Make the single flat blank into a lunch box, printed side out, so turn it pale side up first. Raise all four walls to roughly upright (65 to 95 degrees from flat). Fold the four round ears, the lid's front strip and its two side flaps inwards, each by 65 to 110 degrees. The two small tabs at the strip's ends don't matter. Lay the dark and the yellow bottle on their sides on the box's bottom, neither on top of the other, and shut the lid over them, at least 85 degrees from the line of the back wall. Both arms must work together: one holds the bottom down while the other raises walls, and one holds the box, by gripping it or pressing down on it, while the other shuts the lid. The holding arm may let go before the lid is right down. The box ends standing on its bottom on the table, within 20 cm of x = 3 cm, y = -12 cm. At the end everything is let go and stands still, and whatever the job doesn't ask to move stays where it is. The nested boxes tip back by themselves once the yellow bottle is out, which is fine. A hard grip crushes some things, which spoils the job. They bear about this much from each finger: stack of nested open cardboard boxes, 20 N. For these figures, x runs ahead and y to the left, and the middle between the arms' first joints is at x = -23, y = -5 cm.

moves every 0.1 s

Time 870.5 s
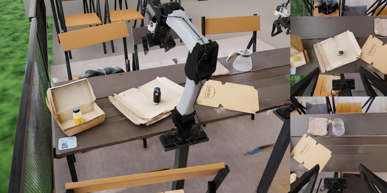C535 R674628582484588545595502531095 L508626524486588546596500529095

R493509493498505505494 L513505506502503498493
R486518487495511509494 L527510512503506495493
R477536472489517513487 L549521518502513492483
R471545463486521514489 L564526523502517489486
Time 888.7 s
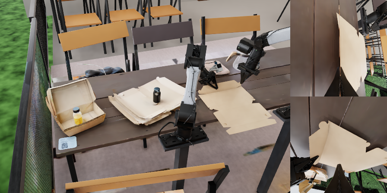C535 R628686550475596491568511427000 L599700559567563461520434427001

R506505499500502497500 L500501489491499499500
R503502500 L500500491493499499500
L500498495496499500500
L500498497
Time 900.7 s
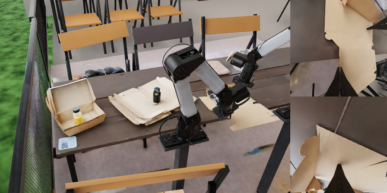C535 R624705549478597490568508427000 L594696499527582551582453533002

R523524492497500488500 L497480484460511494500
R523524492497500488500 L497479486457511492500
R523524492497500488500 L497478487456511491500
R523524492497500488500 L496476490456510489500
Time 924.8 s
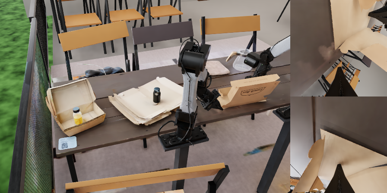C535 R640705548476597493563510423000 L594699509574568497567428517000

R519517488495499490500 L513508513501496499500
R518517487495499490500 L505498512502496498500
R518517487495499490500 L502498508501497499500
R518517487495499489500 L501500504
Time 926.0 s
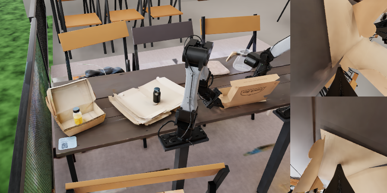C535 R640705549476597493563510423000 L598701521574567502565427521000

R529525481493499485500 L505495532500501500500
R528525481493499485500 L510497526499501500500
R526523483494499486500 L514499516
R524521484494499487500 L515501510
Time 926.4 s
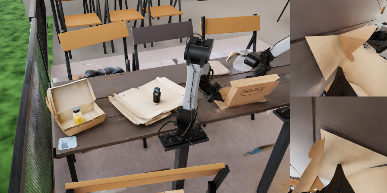C535 R640705549476597493563510423000 L601700531574567503565427520000

R524521484494499487500 L511504504497500502500
R524522484494499487500 L507507500496500504500
R524522484494499487500 L486505497495499513500
R524522484494499487500 L469502496494498522500
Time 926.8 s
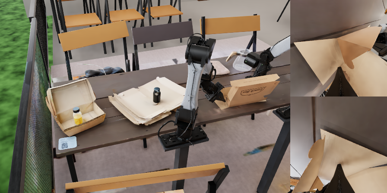C535 R640705549476597493563510423000 L602701531570571501569431523000

R524521484494499487500 L456496497494497529500
R524521484494499487500 L449490497494496533500
R524521484494499487500 L456481500494495535523
R524521484494499487500 L465476500493494536523
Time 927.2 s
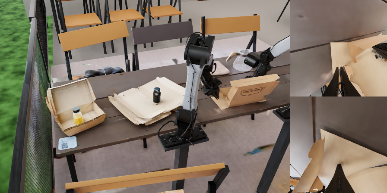C535 R640705549476597493563510423000 L592697535547588502584454528014

R524522484494499487500 L485478503494496536540
R524522484494499487500 L500482504496497536539
R524522484494499487500 L512496503496500529540
R524522484494499487500 L514507501497501522524
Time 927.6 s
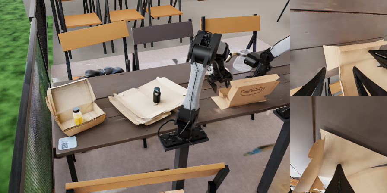C535 R640705549476597493563510423000 L599690540524597504594476526070

R524521484494499487500 L501510496496500515510
R524521484494499487500 L493507495497499510500
R524521484494499487500 L489502495498498507500
R524522484494499487500 L491501496498498505500
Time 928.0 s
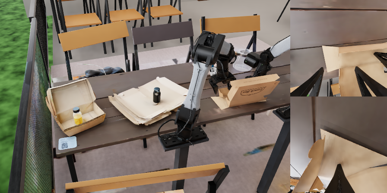C535 R640705549476597493563510423000 L600692540516599503595484526076

R524522484494499487500 L493500497498499504500
R524521484494499487500 L494500496498499504500
R524521484494499487500 L495500498499500503500
R524522484494499487500 L497501498
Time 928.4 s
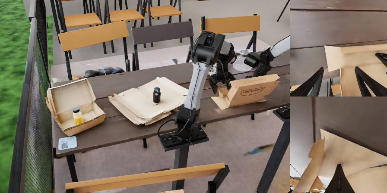C535 R640705549476597493563510423000 L598691540514599503595486527076

R524522484494499487500 L498501499
R524522484494499487500
R524521484494499487500
R524522484494499487500
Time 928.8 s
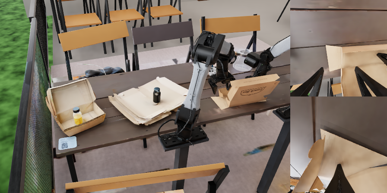C535 R640705549476597493563510423000 L598691540513599502595487527076

R524522484494499487500
R524522484494499487500 L500517503
R524522484494499487500 L499532505502501498500
R524522484494499487500 L497539502501500499500
R524522484494499487500 L496537497
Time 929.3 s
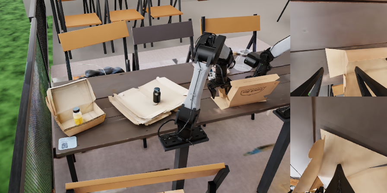C535 R640705549476597493563510423000 L597700539512599501595488527076

R524521484494499487500 L498525500501501499500
R524522484494499487500 L500516502
R524521484494499487500 L501512502501500499500
R524522484494499487500 L500513499
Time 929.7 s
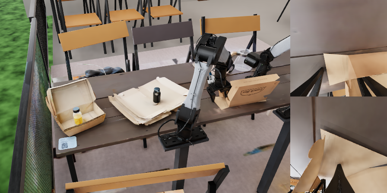C535 R640705549476597493563510423000 L597704539513599502595487527076

R524522484494499487500 L505509499
R524522484494499487500 L510507501
R524522484494499487500 L513507502499499500500
R524522484494499487500 L517507502499499500500
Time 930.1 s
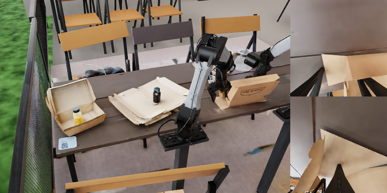C535 R640705549476597493563510423000 L599704540511599502595489528076

R524522484494499487500 L517506501
R524521484494499487500 L517506501
R524522484494499487500 L516500502500500497500
R524522484494499487500 L515495502501501495500
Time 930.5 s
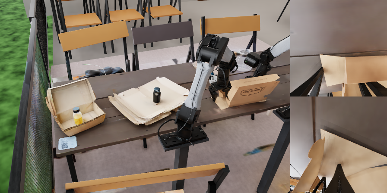C535 R640705549476597493563510423000 L599705540506600501596494529076

R524522484494499487500 L512488501501501494500
R524521484494499487500 L510482501502501493500
R524522484494499487500 L510476501502501493500
R524522484494499487500 L510472501502501493500
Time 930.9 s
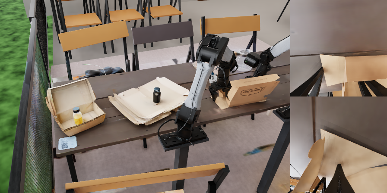C535 R640705549476597493563510423000 L599704540506600500596494529076

R524522484494499487500 L516466504503502490500
R524521484494499487500 L522464506504502488500
R524521484494499487500 L511470506507503482500
R524522484494499487500 L500475506510505476500
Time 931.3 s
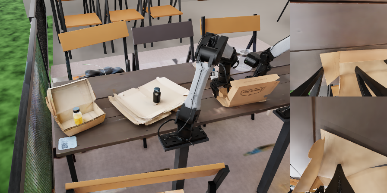C535 R640705549476597493563510423000 L601698540512599502595488527076

R524521484494499487500 L494483503511504474500
R524522484494499487500 L491490505510503475500
R524522484494499487500 L498499506510502477500
R524521484494499487500 L504505505509503478500
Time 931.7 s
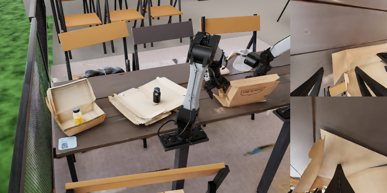C535 R640705549476597493563510423000 L595698538530595507591469527076

R524522484494499487500 L510506503506502483500
R524522484494499487500 L514503504504500487500
R524521484494499487500 L520496506503500491500
R524521484494499487500 L522495504501500494500
